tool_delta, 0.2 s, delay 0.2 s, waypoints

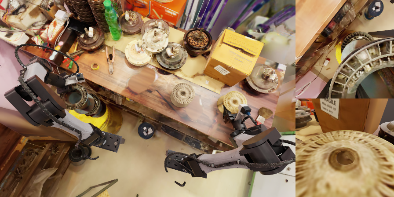R 452 791 191, -10 24 97, 100 0 10, 58. L -414 777 292, 20 98 7, 30 1 -95, 34. Camera 820, 0 96 28, 100 0 0

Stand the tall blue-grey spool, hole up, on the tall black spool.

R494498499499497501459 L512501498502506496466
